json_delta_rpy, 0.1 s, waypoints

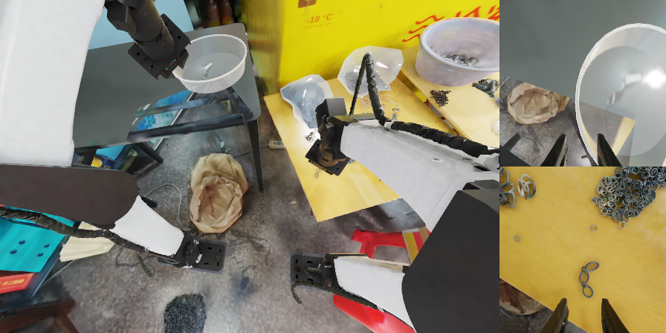R 302 -188 60, 23 -13 -97, -55 -84 -2, 33. L 402 214 325, 50 26 -83, 74 -63 24, 29. Camera 44 -36 548, 43 15 -89, 12 -99 -11

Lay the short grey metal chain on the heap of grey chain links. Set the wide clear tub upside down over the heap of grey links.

{"right": {"position": {"x": -4.8, "y": -1.2, "z": -4.8}, "rotation": {"roll": -1.3, "pitch": 0.6, "yaw": 0.1}, "grip": 0.34}, "left": {"position": {"x": 3.3, "y": 4.7, "z": -3.5}, "rotation": {"roll": -1.4, "pitch": -1.1, "yaw": 0.4}, "grip": 0.32}}
